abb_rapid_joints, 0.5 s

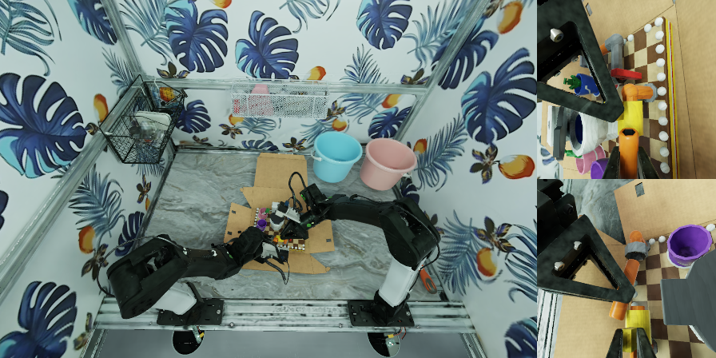R joints 34 106 61 -25 -46 -31, 245 3 79, -22 74 -63, 90 -10 -43, 13. L joints -44 80 19 26 -5 65, 232 51 70, 59 -56 -58, -66 9 -75, 14. Camera -135 84 854, 64 -2 -76, 0 -100 3
T_ROB_R: MoveAbsJ [33.7,106.0,61.4,-25.3,-46.4,-31.1], vmax, fine, tool0;
T_ROB_R: g_MoveTo 12.6;
T_ROB_L: MoveAbsJ [-44.0,80.0,18.8,26.5,-5.3,64.5], vmax, fine, tool0;
T_ROB_L: g_MoveTo 13.9;

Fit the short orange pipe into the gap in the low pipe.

T_ROB_R: g_MoveTo 9.1;
T_ROB_L: MoveAbsJ [-42.6,80.2,18.2,27.0,-4.0,65.4], vmax, fine, tool0;
T_ROB_L: g_MoveTo 8.7;
